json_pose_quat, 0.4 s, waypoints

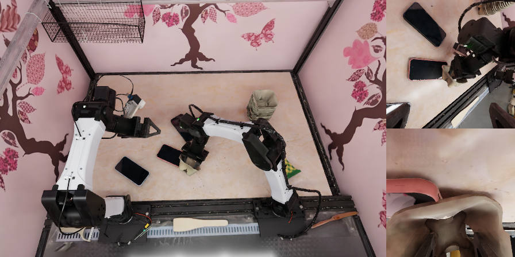R 182 48 44, -48 35 -81, -52 -85 -6, 43. L 247 192 237, 16 -64 -75, -31 -75 58, 92. Camera -126 47 917, 49 -2 -87, -4 -100 0
{"right": {"position": [0.182, 0.048, 0.044], "rotation": [0.112, -0.919, 0.245, 0.289], "gripper": 0.043}, "left": {"position": [0.247, 0.192, 0.237], "rotation": [0.330, 0.928, -0.120, 0.127], "gripper": 0.092}}

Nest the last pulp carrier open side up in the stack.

{"right": {"position": [0.187, 0.054, 0.051], "rotation": [0.133, -0.920, 0.238, 0.281], "gripper": 0.044}, "left": {"rotation": [0.331, 0.927, -0.120, 0.126], "gripper": 0.093}}
